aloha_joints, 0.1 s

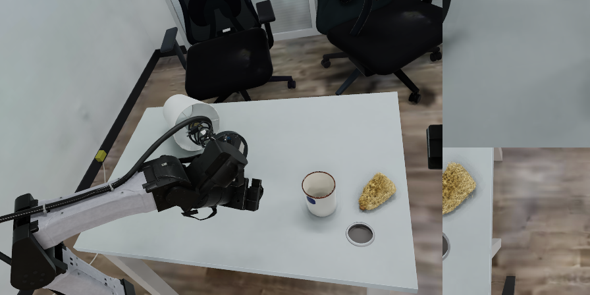R joints -13 76 98 -86 -7 -12, 268 -349 298, 46 2 -89, 2 -100 -2, 92. L joints -53 86 72 -47 -24 -37, 277 64 177, 60 -10 -79, -16 -99 0, 92. Camera -146 -197 805, 61 38 -70, 24 -93 -29
[-0.918, 1.503, 1.260, -0.827, -0.422, -0.642, 1.00, -0.226, 1.334, 1.712, -1.495, -0.116, -0.203, 1.00]

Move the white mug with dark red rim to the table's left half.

[-0.974, 1.577, 1.291, -0.780, -0.486, -0.688, 1.00, -0.226, 1.334, 1.712, -1.495, -0.116, -0.203, 1.00]
